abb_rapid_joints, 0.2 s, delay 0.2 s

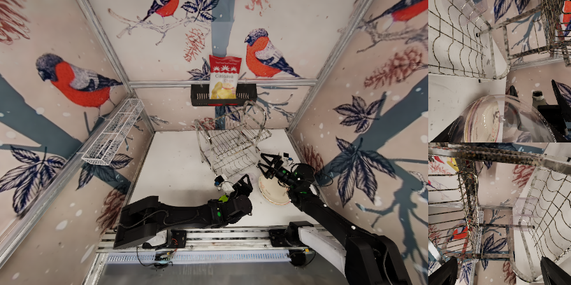R joints 2 60 19 38 -41 82, 310 -181 219, 73 69 -6, 1 -10 -100, 90. L joints -79 90 48 17 -50 -90, 211 -68 195, 87 -41 -27, 9 -40 91, 79. Camera -48 62 797, 64 0 -77, -1 -100 -1
T_ROB_R: MoveAbsJ [2.4,60.4,18.7,37.9,-40.8,82.2], vmax, fine, tool0;
T_ROB_R: g_MoveTo 90.2;
T_ROB_L: MoveAbsJ [-78.7,89.6,48.5,16.9,-50.4,-90.1], vmax, fine, tool0;
T_ROB_L: g_MoveTo 78.5;

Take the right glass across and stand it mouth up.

T_ROB_R: MoveAbsJ [-11.3,75.4,26.4,48.5,-65.2,51.3], vmax, fine, tool0;
T_ROB_R: g_MoveTo 90.4;
T_ROB_L: MoveAbsJ [-79.4,89.8,55.1,2.1,-34.3,-64.8], vmax, fine, tool0;
T_ROB_L: g_MoveTo 37.5;
